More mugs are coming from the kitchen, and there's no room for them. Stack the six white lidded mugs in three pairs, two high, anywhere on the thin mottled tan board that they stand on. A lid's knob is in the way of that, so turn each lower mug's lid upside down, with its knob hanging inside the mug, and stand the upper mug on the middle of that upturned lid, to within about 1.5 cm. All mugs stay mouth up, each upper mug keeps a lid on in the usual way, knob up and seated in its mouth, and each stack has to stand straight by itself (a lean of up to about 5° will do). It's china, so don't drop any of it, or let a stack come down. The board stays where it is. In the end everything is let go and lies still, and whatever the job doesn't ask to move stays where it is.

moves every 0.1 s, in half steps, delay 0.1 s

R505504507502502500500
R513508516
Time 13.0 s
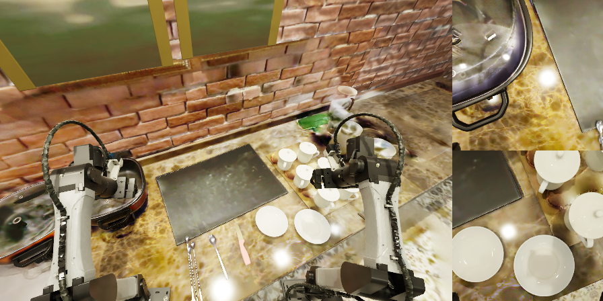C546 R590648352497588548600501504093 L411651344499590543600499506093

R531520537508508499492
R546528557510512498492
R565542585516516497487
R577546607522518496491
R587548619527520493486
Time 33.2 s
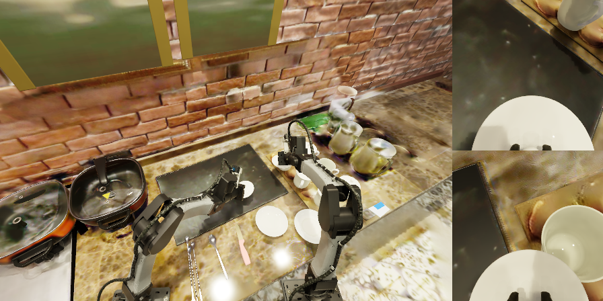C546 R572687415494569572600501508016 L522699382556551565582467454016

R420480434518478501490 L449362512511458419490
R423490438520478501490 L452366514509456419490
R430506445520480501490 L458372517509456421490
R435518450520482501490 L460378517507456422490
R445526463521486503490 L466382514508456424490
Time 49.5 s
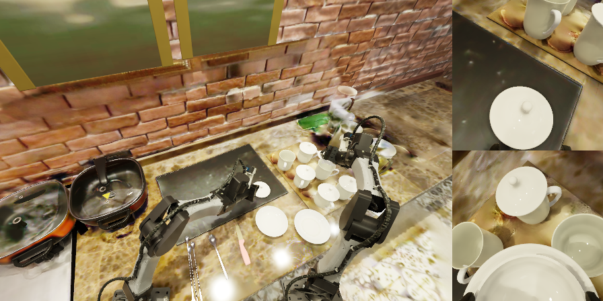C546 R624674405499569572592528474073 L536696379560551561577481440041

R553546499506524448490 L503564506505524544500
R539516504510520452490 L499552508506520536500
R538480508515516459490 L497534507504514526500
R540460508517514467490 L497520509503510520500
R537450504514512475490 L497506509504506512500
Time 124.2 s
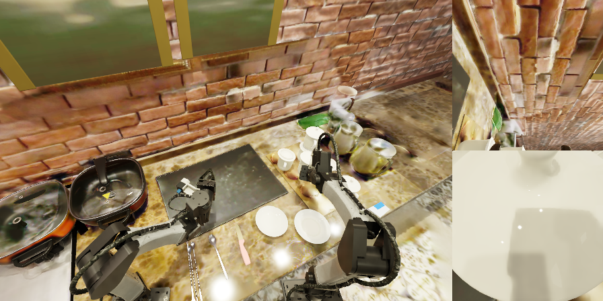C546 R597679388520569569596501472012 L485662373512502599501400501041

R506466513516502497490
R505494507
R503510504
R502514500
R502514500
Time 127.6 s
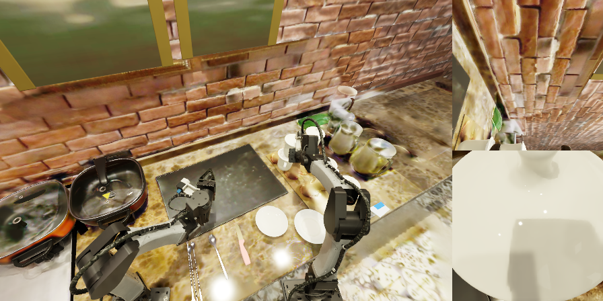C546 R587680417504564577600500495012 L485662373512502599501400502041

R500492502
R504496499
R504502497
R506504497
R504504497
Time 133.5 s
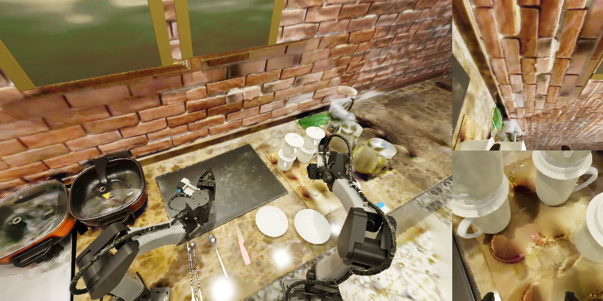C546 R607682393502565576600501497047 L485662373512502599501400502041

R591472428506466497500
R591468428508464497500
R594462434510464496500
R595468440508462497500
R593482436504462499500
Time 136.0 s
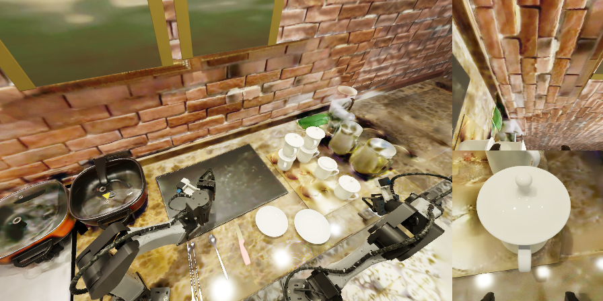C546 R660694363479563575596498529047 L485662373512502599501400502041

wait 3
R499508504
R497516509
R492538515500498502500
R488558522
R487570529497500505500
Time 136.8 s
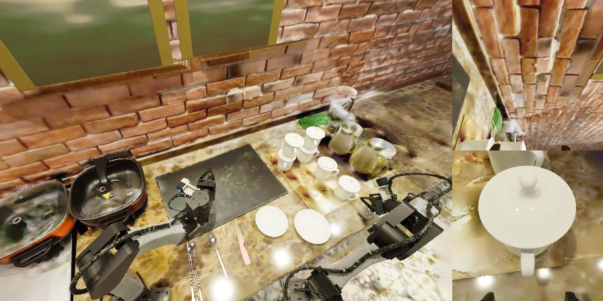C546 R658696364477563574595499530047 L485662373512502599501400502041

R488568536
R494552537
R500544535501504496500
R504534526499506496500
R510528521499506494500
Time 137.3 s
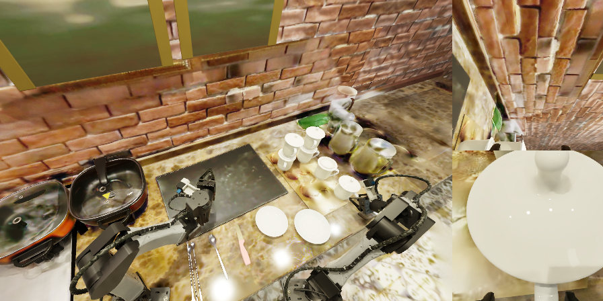C546 R654707371473562573595502533047 L485662373512502599501400502041

R510520511497506496500
R509514505497506496500
R508512499497506496500
R508512497495504497500
R505512495495504497500
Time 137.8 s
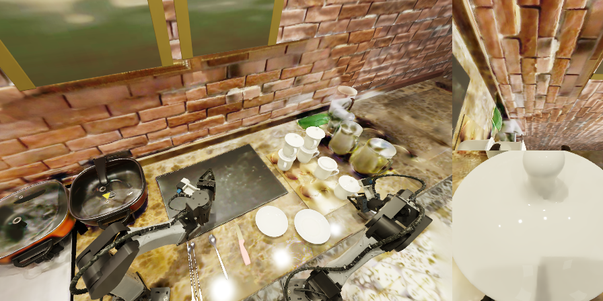C546 R654709373475562574595501532047 L485662373512502599501400502041

R506510497495504497500
R506508497
R504506497
hold
hold
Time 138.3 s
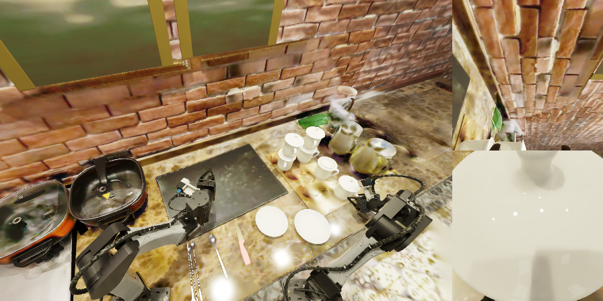C546 R655710373477564574595500530047 L485662373512502599501400502041

hold
hold
hold
R500498500500500500460
R500498500500500500460
R500498500500500500473
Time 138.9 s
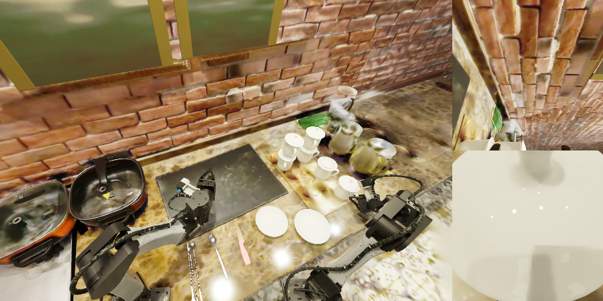C546 R655711372477564573595500530020 L485662373512502599501400502041

R498498500500500502490
R498498500500500502490
R498498500500500502490
R498488500
R498478500
R501452496
R503422493
R507380493504508499490
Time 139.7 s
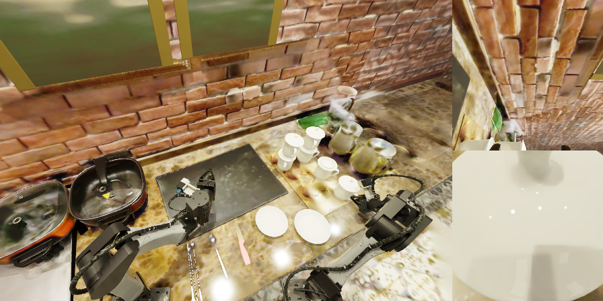C546 R655710372476565572595502530011 L485662373512502599501400502041

R509340494507516495490
R513310504513526492490
R517290515520534487490
R517306519522534486490
R512334520520530488490
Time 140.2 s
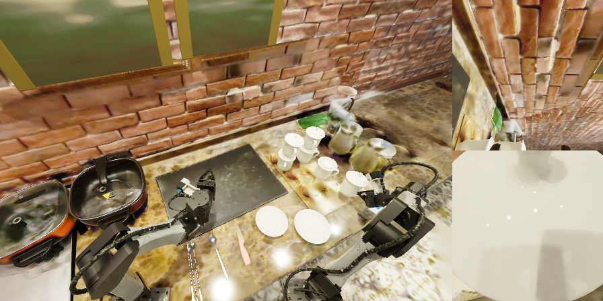C546 R655693369485569571599506515011 L485662373512502599501400502041

R510370521517522491490
R511394518517516491490
R512408514518510489490
R512412514520504485490
R513408516521500480490
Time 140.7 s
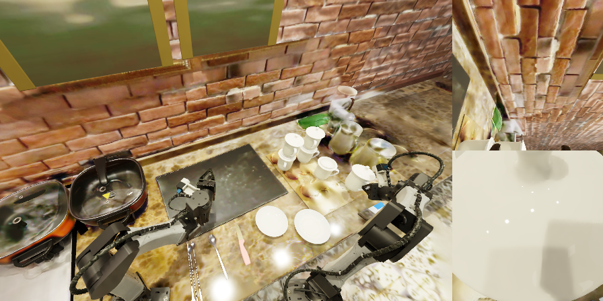C546 R655685370492570571600510502011 L485662373512502599501400502041

R511408518523498480490
R511406518523496478490
R512404520525496478490
R511412518523496480490
R507432517520496485490
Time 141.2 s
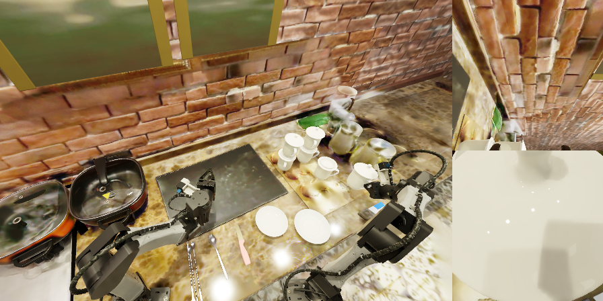C546 R656680370495569572600506500011 L485662373512502599501400502041

R502466514513496492490
R502496510506496499490
R501514504
R500516502
R500516502
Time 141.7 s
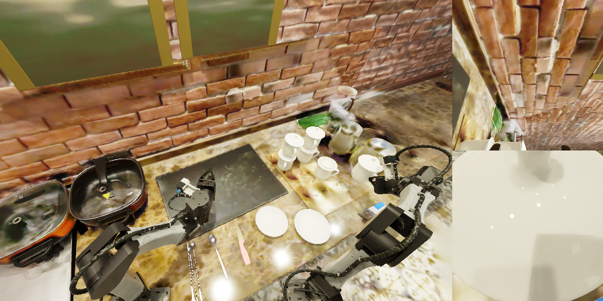C546 R656671372499563578600500502011 L485662373512502599501400502041

R502516502
R502516500
R502516500
R502516500
R500512500
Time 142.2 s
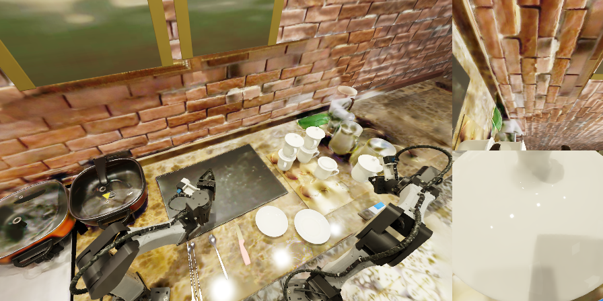C546 R656672372498563578600500502011 L485662373512502599501400502041

R500508498
hold
hold
hold
hold
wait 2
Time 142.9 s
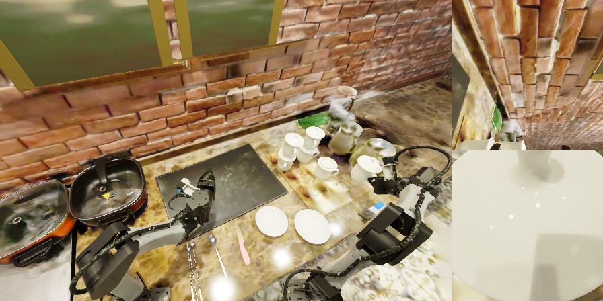C546 R656673372497563577600501502011 L485662373512502599501400502041

R495500507500504500490
R490498514
R473498533500514500490
R460494551500522498490
R449488569500534498490
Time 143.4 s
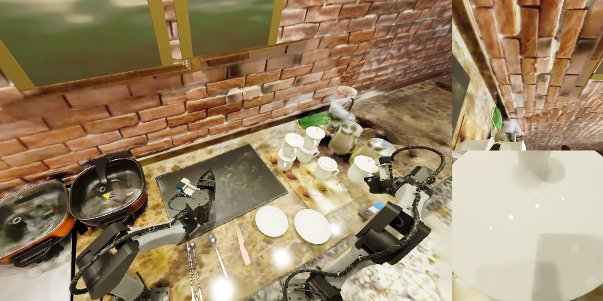C546 R653677375496564577600503502011 L485662373512502599501400502041

R448470580503542493490
R457454584508548488490
R469448582510554488490
R479450579512558488490
R484452576512560488490
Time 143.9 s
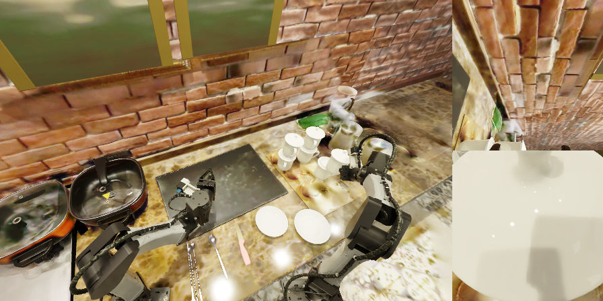C546 R635680392504568573599505489011 L485662373512502599501400502041

R498464563512556488490
R511476555512550488490
R535484537512542488490
R547486525512534486490
R549484512510528488490
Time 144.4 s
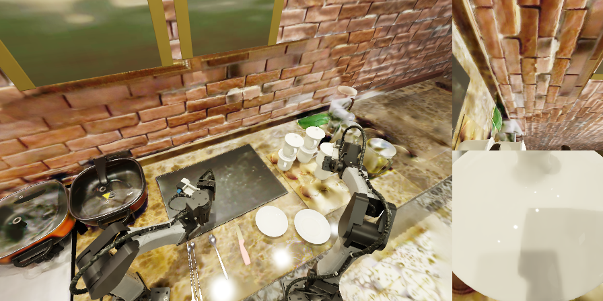C546 R625681402517567572596505474011 L485662373512502599501400502041

R544482507508524488490
R541482503506522489490
R537482504506520489490
R537482504506518489490
R537482504506518489490
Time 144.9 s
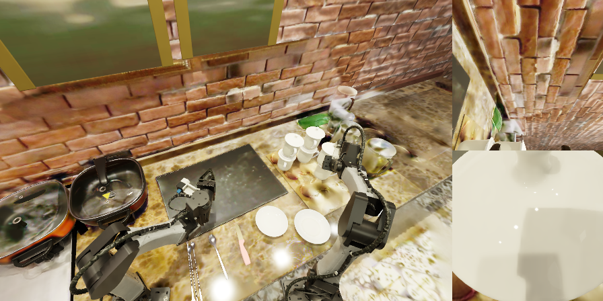C546 R627681403520566572595504469011 L485662373512502599501400502041

R533482505506516489490
R525484504507512491490
R519484503505508493490
R512488502503504495490
R506494501
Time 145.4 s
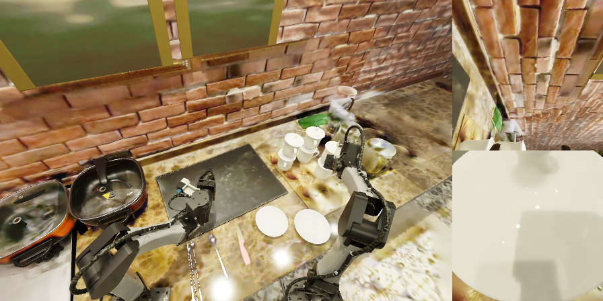C546 R630680404527564572593501464011 L485662373512502599501400502041

R502496500
R500496500
R500496500
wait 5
R498496500
hold
R498504500
R500510500
R500518500
R500524500
R500532498
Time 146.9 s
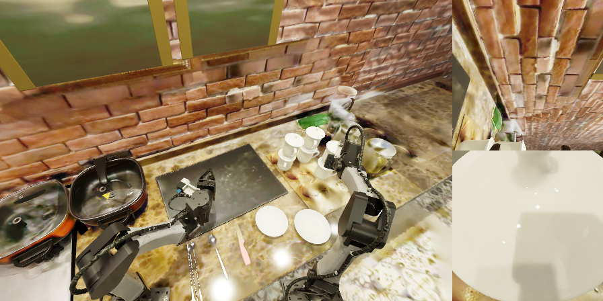C546 R631679404529563573593501463011 L485662373512502599501400502041

R497538496
R497536496
R497532496
R498528498496500501537
R498526498496500501537
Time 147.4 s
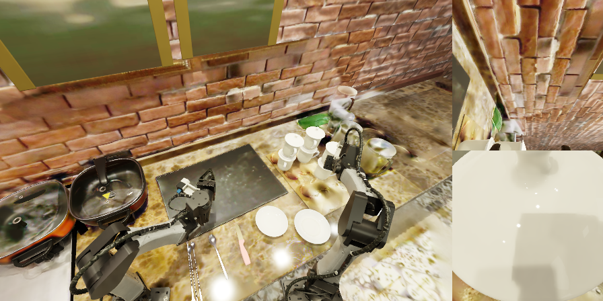C546 R631681404529561573593501463016 L485662373512502599501400502041

R497532492492500501527
R491548483485500507500
R488556478481500507500
R488556478481500507500
R488556478481500507500
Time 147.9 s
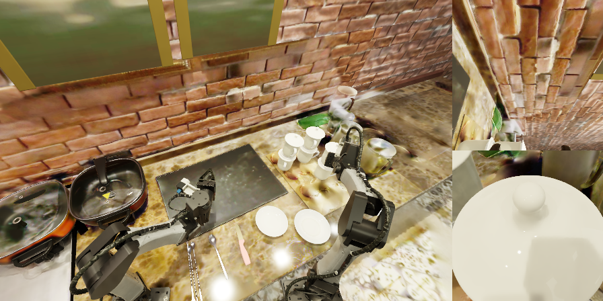C546 R632677406530556577593501463047 L485662373512502599501400502041

R487550472483500507500
R487536468485500507500
R482516454490500504500
R476492441
R469466424
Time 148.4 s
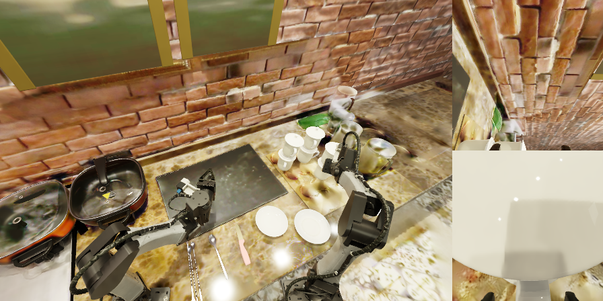C546 R630686401528564571593501463047 L485662373512502599501400502041

R466444416
R469424422508500497500
R470420430
R476428443
R480444451
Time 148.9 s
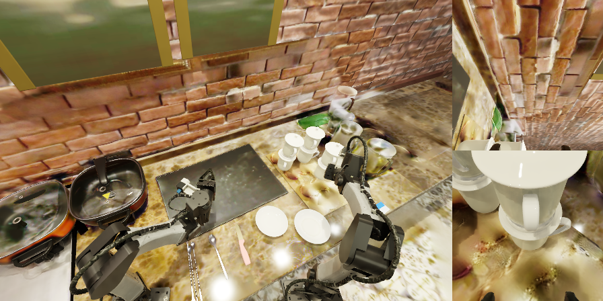C546 R624675387529561573593501463047 L485662373512502599501400502041

R484464462
R489472473
R493474485
R497470492
R497466496
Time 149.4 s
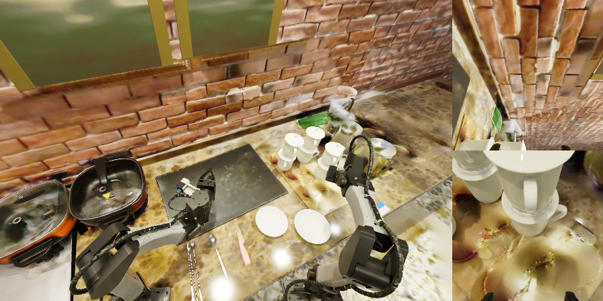C546 R622673381528565571593501463047 L485662373512502599501400502041

R500464498506500497500
R500464500506500497500
R500464500508500497500
R500468500506500497500
R500480500
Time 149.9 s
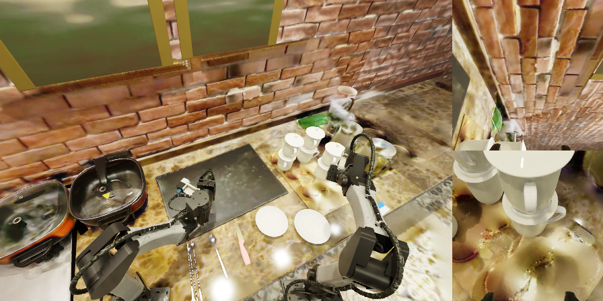C546 R621670381528564572593501463047 L485662373512502599501400502041

R500494500
R500504500
R500508498
R500508500
R500506500
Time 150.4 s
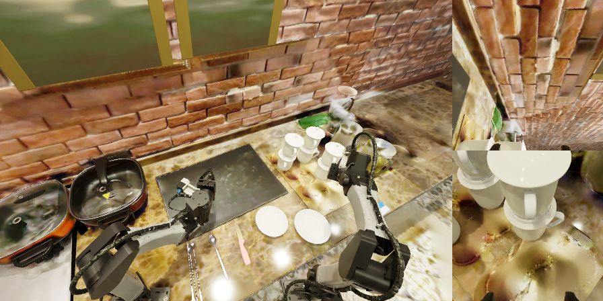C546 R621668380529563572593501463047 L485662373512502599501400502041

R502506500
R502506500
R502504500
R500506500
R500506500
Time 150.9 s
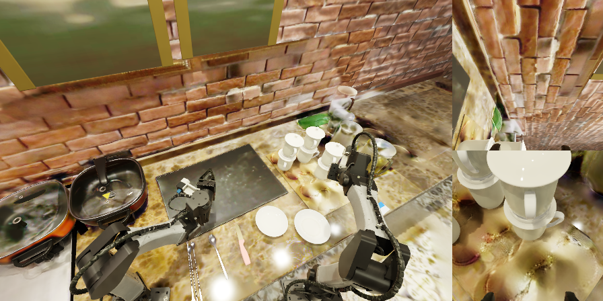C546 R621668380529563572593501463047 L485662373512502599501400502041

R500504500
R500504500
R500504500
R500504500
R500504500
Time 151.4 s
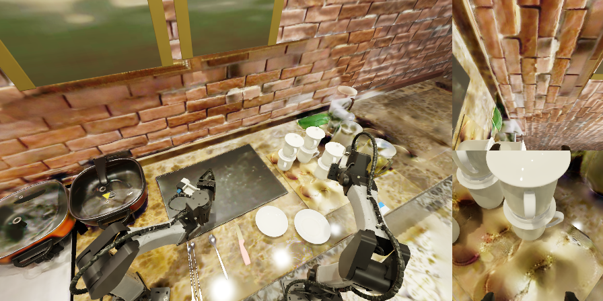C546 R622668380529563572593500463047 L485662373512502599501400502041

R500504500
R500504500
R500504500
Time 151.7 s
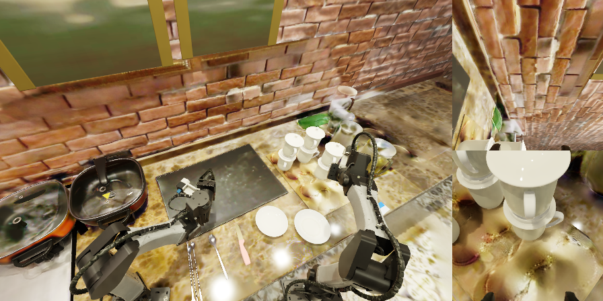C546 R622668380529563572593500463047 L485662373512502599501400502041

R500504500
R500504500
done
